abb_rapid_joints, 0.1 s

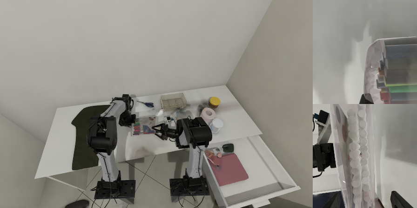R joints 5 116 28 66 -68 70, 317 -15 79, 27 95 -13, -4 -13 -99, 63. L joints -6 110 83 -63 7 -6, 352 143 78, -2 -12 -99, 0 -99 12, 2. Camera -122 0 883, 64 -3 -77, -3 -100 2
T_ROB_R: MoveAbsJ [5.2,115.5,27.7,66.4,-68.1,69.9], vmax, fine, tool0;
T_ROB_R: g_MoveTo 62.8;
T_ROB_L: MoveAbsJ [-5.9,110.0,82.6,-62.7,7.1,-5.8], vmax, fine, tool0;
T_ROB_L: g_MoveTo 1.5;

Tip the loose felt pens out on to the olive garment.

T_ROB_R: MoveAbsJ [7.0,117.0,29.5,71.0,-63.6,73.5], vmax, fine, tool0;
T_ROB_R: g_MoveTo 23.1;
T_ROB_L: MoveAbsJ [-6.0,110.3,82.8,-62.5,6.9,-5.7], vmax, fine, tool0;
T_ROB_L: g_MoveTo 0.0;
